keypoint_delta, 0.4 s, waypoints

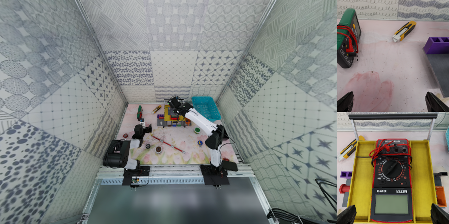R 64 639 535, -3 76 65, 100 2 3, 93. L -219 798 490, 8 41 91, 100 -5 -7, 93. Camera 887, 0 77 63, 100 0 0

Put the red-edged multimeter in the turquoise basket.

R495512510504504498504500496
